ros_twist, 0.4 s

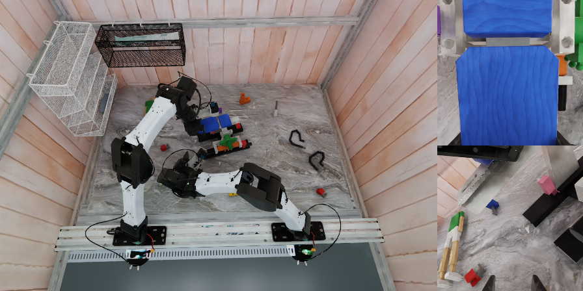R 296 112 97, 94 -3 -35, -24 -79 -56, 30. L 390 63 165, 8 -39 -92, -97 -23 1, 66. Camera -148 -5 966, 49 0 -87, -2 -100 -1

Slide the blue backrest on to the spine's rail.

right_twist: {linear: {x: 0.000, y: 0.000, z: 0.000}, angular: {x: 0.00, y: 0.00, z: 0.00}}
right_gripper: {position: 0.030}
left_twist: {linear: {x: 0.000, y: -0.012, z: 0.002}, angular: {x: -0.02, y: 0.00, z: -0.01}}
left_gripper: {position: 0.024}
